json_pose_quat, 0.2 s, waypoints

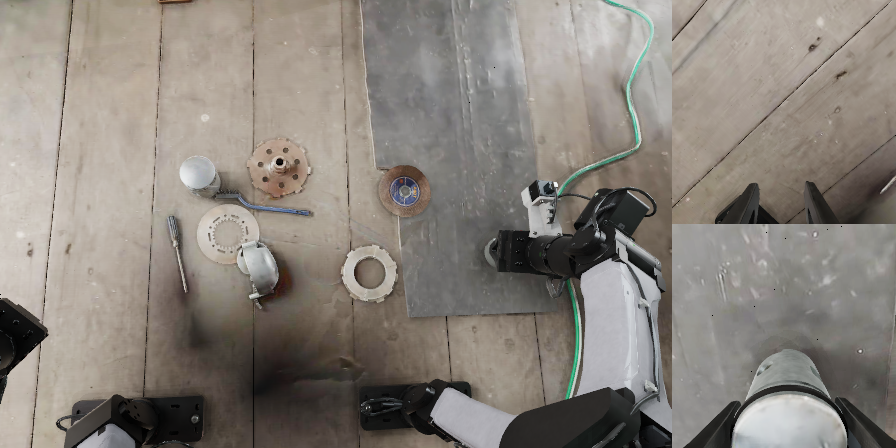R 263 -401 72, 19 -3 -98, -6 -100 2, 68. L 151 356 134, 19 21 -96, 73 -68 0, 34. Camera 175 9 768, 19 -13 -97, -2 -99 13
{"right": {"position": [0.263, -0.401, 0.072], "rotation": [0.011, 0.995, -0.031, 0.098], "gripper": 0.068}, "left": {"position": [0.151, 0.356, 0.134], "rotation": [0.057, -0.907, -0.397, -0.132], "gripper": 0.034}}

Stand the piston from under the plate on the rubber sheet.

{"right": {"position": [0.267, -0.400, 0.055], "rotation": [0.003, 0.994, -0.024, 0.108], "gripper": 0.057}, "left": {"position": [0.152, 0.355, 0.133], "rotation": [0.057, -0.907, -0.397, -0.129], "gripper": 0.035}}
